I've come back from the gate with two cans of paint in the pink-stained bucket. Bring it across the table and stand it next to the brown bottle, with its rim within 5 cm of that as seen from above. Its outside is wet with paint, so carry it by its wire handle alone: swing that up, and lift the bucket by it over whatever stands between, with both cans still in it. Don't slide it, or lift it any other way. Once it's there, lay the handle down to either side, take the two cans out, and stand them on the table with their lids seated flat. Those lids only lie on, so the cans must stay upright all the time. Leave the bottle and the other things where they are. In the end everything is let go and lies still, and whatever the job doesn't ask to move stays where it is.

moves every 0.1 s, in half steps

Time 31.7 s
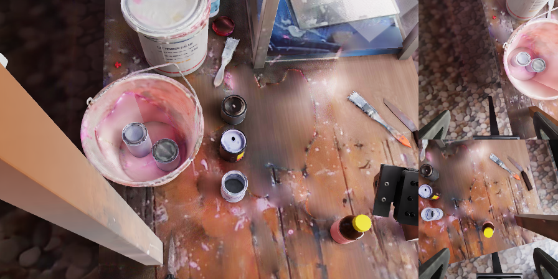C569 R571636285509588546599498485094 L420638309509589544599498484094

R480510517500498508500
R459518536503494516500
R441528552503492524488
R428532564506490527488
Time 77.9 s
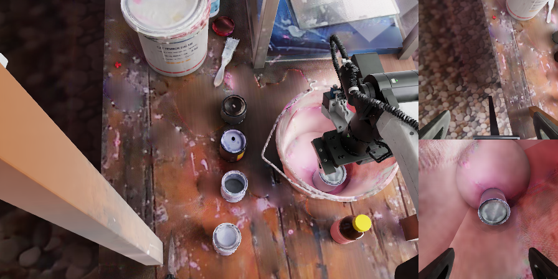C569 R563680308502600492596500527084 L420638309509589544599498484094

R501550510
R501542510
R502536508
R502532506
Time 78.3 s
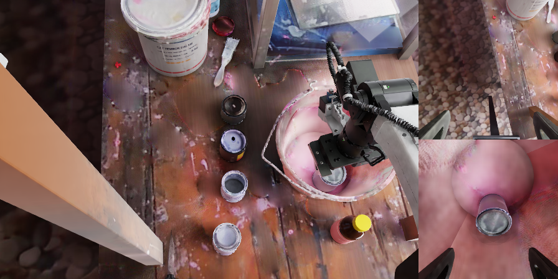C569 R563686309502600494596500528084 L420638309509589544599498484094

R503532501
R502530499
R502530499
R502530499
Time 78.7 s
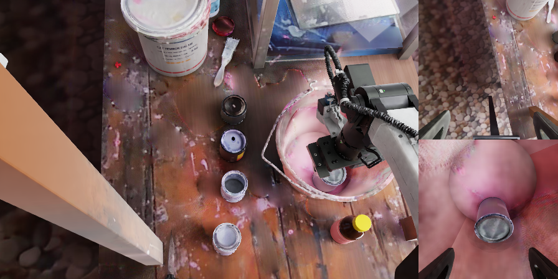C569 R563689309502600494596499528084 L420638309509589544599498484094

R502524499
R501520497
R503516497
R503516495494498502500
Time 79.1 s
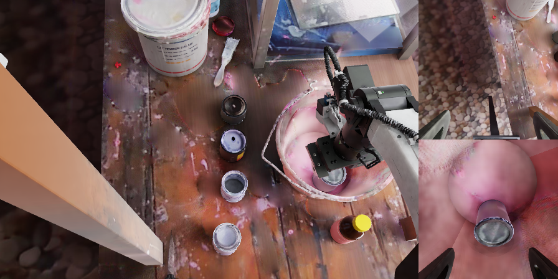C569 R563690310502600495596499528084 L420638309509589544599498484094

R502514493494498502500
R502514493494498502500
R502514493494498502500
R503512495
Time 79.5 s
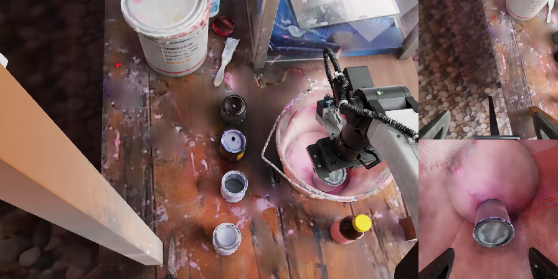C569 R563691309502600494596500529084 L420638309509589544599498484094

R501506497
R497502499
hold
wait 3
R500516500
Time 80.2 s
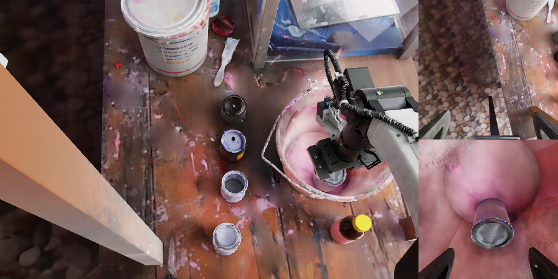C569 R564692309502600493596500529084 L420638309509589544599498484094

R503534501
R503550501500500500495
R502556506500502500495
R501550510503502501490
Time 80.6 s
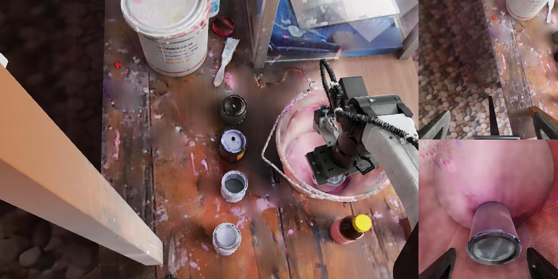C569 R564698307503600491596500529080 L420638309509589544599498484094

R502540512504502501493
R502520512504502501494
R500508513
R500502508
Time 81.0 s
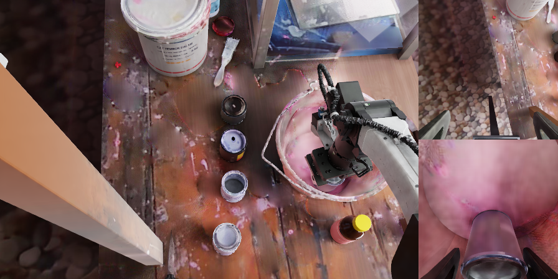C569 R564703308502600491596500529071 L420638309509589544599498484094

R500500506
R501500504
R501500504
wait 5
R499498503503500501475
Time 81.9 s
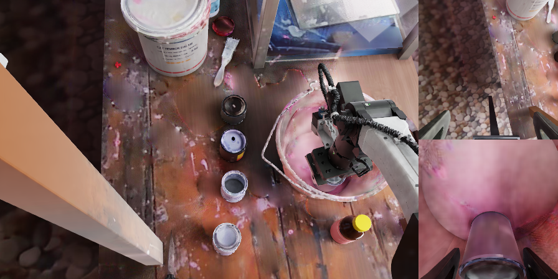C569 R564704309502600492596500529065 L420638309509589544599498484094

R499498503503500501475
R499498503500500500487
R500498500500500500490
R498498501500500500490
R500498500500500500490
R500486500
R500472500
R500456500
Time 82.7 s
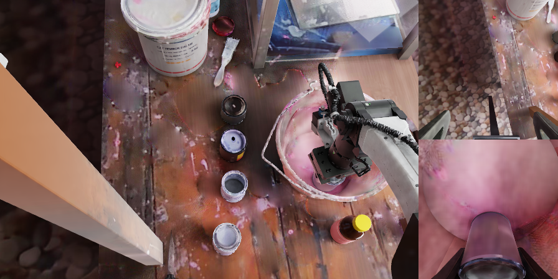C569 R564703309502600492596500529057 L420638309509589544599498484094

R500438500
R500408487
R500382473
R500358454498500501490
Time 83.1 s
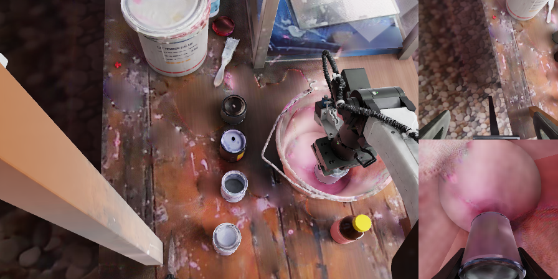C569 R564694311502600493596500529057 L420638309509589544599498484094

R499338442502500499490
R500366446
R499362444511500501490
R500362441513500502490
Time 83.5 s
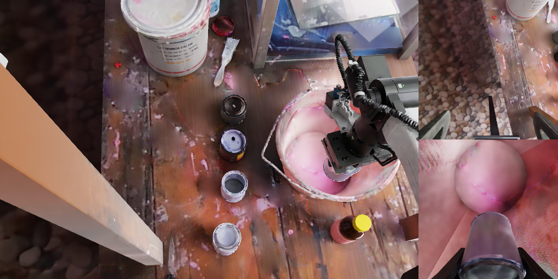C569 R564678307501600496596500528057 L420638309509589544599498484094

R499368442515500502490
R497370451518500503490
R497406457513500500490
R497438465506500500490
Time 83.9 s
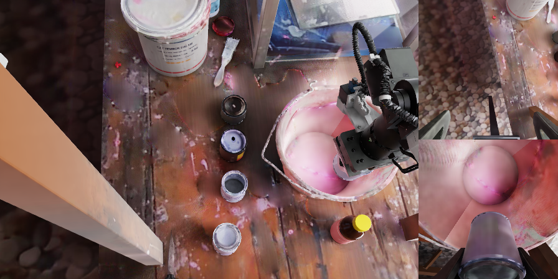C569 R564665303500600503596499528057 L420638309509589544599498484094

R497462470
R497466476
R495466478
R496466480
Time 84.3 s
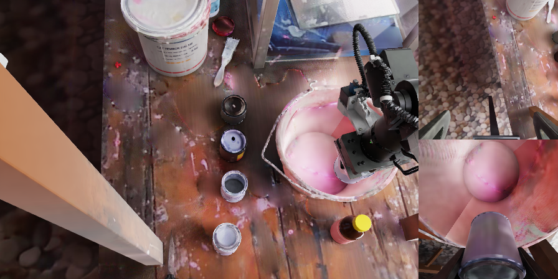C569 R564664302501600502596499528057 L420638309509589544599498484094

R497466482
R498472488
R500482494
R502496499
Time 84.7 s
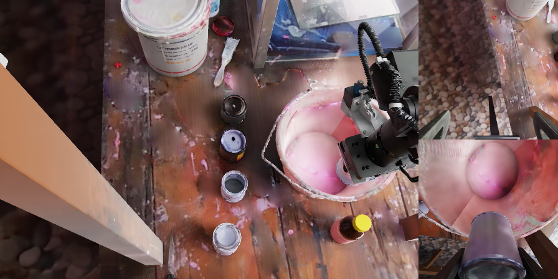C569 R564660300500600505596498528057 L420638309509589544599498484094

R501504504
R499506504
R501506504
R501506504
R501506504
R499506504
R499506504
R499506504
R499506504
R499506504
R499506504
R499506504
R499506504
R499506504
R499504504
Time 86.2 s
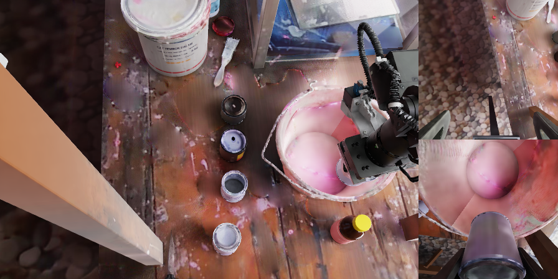C569 R564660300500600504596499528057 L420638309509589544599498484094

hold
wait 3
R493486490506498500490
R483474480511498501490
R467468456509496501490
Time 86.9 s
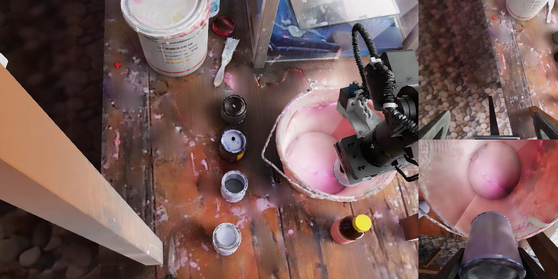C569 R562660299500600504596499530057 L420638309509589544599498484094

R458462433509494501490
R463462430507496502490
R464470425505496503490
R464482419
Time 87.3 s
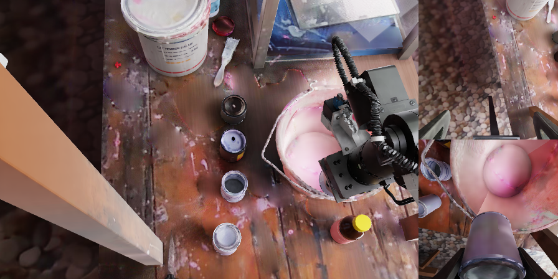C569 R553656292498600509594498534057 L420638309509589544599498484094

R469492422498498501490
R464492419498498501490
R466490418499498503490
R470492424
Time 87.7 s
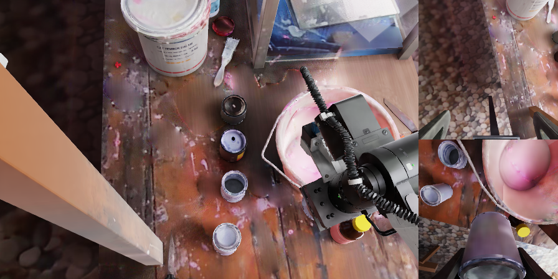C569 R546656283498600508592499538057 L420638309509589544599498484094

R469496420497500503490
R467502416495500504490
R472506423
R476524430491500499490
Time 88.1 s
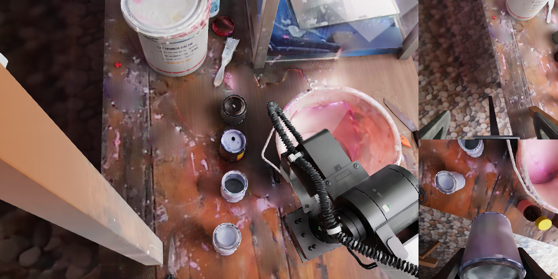C569 R538657271497600506590500543057 L420638309509589544599498484094

R480544437486500494490
R486548448486500494490
R493560464486500494490
R498570480486502496490
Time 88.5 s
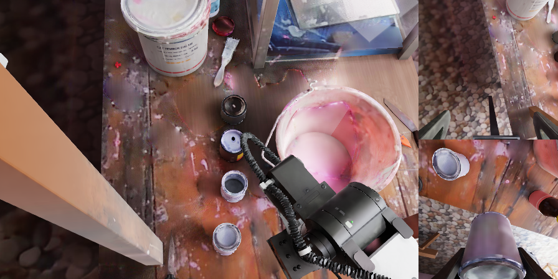C569 R535665264502600498590499545057 L420638309509589544599498484094

R500570487488502495490
R499578490491500497490
R498586494
R500582494
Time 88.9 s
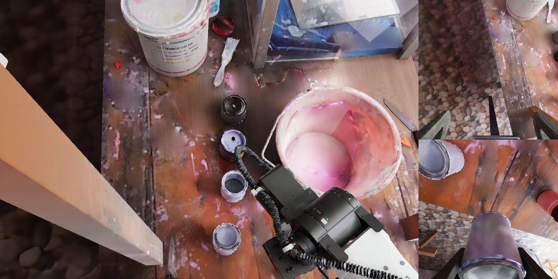C569 R536677263505600493590499545057 L420638309509589544599498484094

R499584496
R496586501
R496580499
R497576499
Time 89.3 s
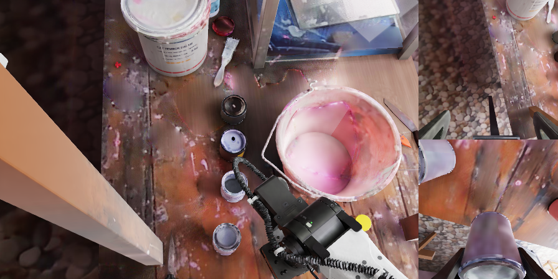C569 R536687263505600493590499545057 L420638309509589544599498484094

R496566499
R499562496
R500546494
R502540493
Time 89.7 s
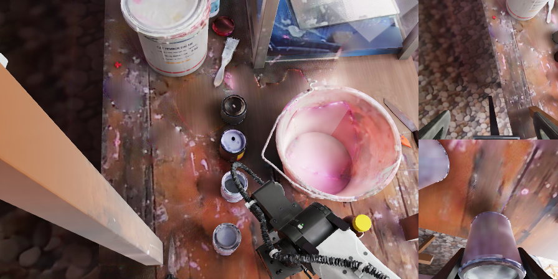C569 R535696264504600494590499545057 L420638309509589544599498484094

R501536491
R505538488
R506536486
R506530486
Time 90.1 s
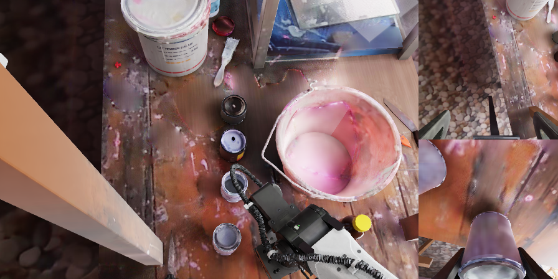C569 R535700264503600495590499545057 L420638309509589544599498484094

R506528486
R508528485
R509530482
R509526482
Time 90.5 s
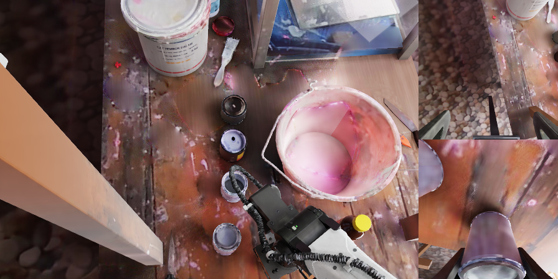C569 R534703265503600496590499545057 L420638309509589544599498484094

R509518482
R509514482
R511512482
R510512480493500498490
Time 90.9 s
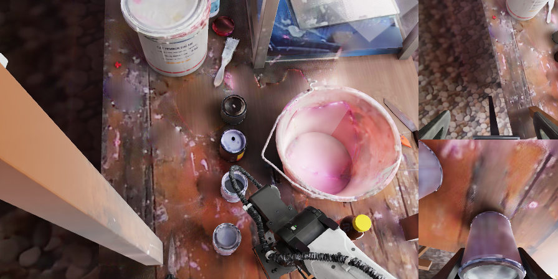C569 R534704265503600496590499545057 L420638309509589544599498484094

R510512480493500498490
R509508482
R505504490
R504502492
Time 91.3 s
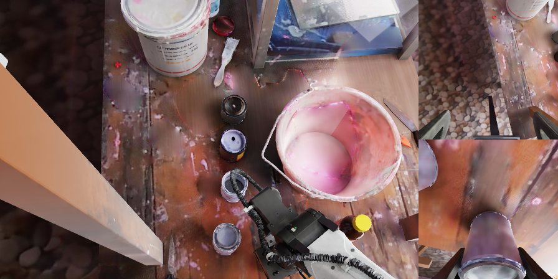C569 R535705264503600494590500545057 L420638309509589544599498484094

R504502492
R504502492
R504502492
R504502492498500501515
R504502492498500501515
R505500494498500501512
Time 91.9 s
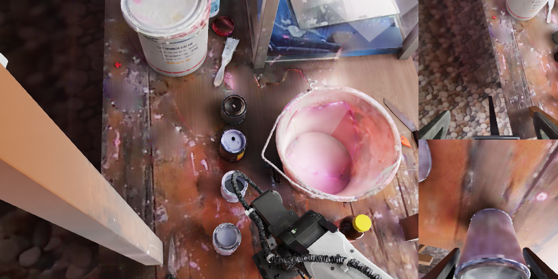C569 R536706262504600492590500544071 L420638309509589544599498484094

R498494507
R497492509
R497492509
R497474509
R496458508
R498424507
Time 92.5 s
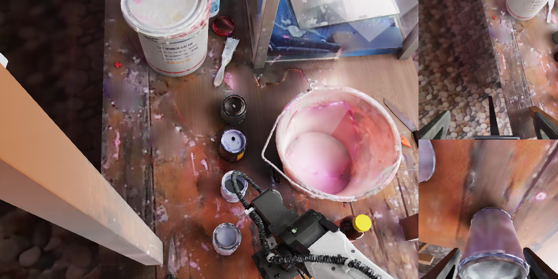C569 R535704262503600492590501544071 L420638309509589544599498484094

R499396504
R504380499
R510378491
R517402482493500492500
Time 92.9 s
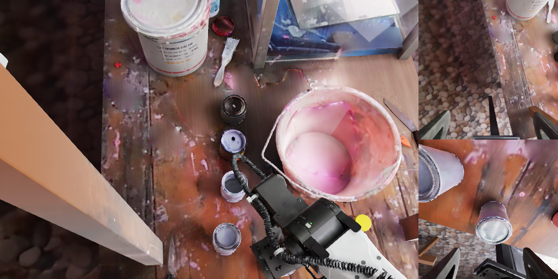C569 R533686265500600497590502544071 L420638309509589544599498484094

R521422479491500492500
R520454477491500490500
R517474482494500494500
R512484486496500495500
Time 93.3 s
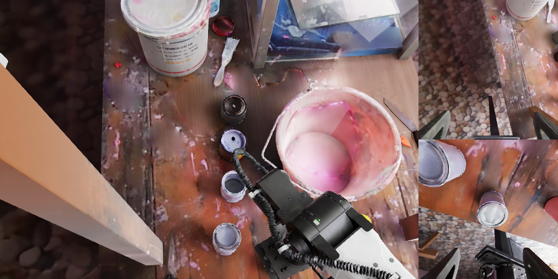C569 R534680264502600494590501544071 L420638309509589544599498484094

R510486493
R509488495
R507488496
R504488499
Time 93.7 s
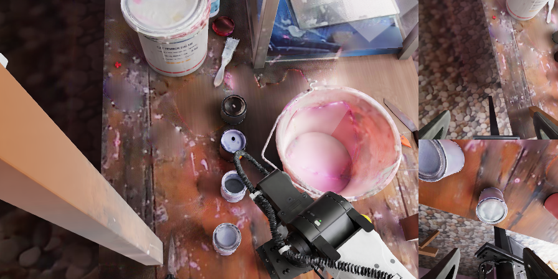C569 R535680262503600492590501544071 L420638309509589544599498484094

R503490501
R501494502
hold
hold
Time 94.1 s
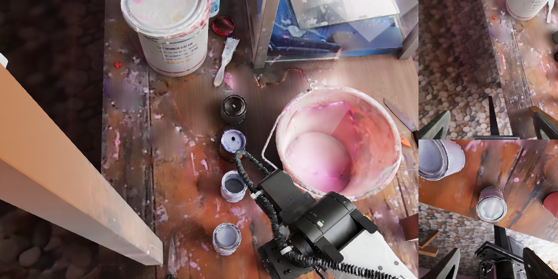C569 R535679262503600493590501544071 L420638309509589544599498484094

hold
hold
hold
hold
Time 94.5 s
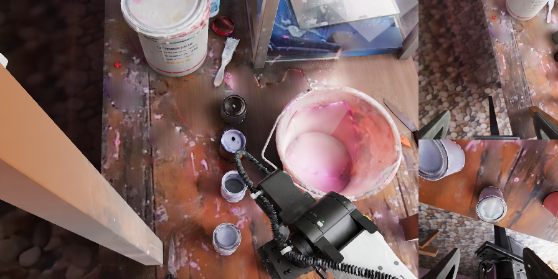C569 R535679262503600493590501544071 L420638309509589544599498484094

hold
hold
hold
hold
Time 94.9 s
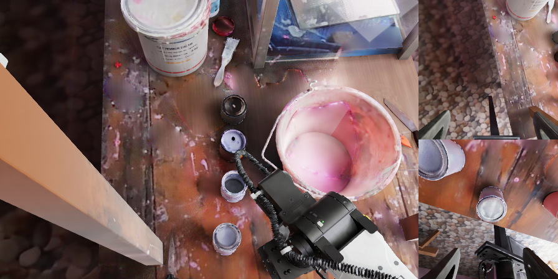C569 R535679262503600493590501544071 L420638309509589544599498484094

hold
hold
hold
hold
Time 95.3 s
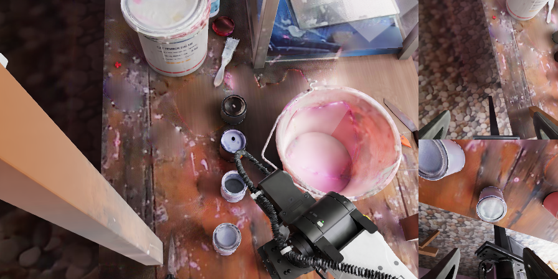C569 R535679262503600493590501544071 L420638309509589544599498484094

done
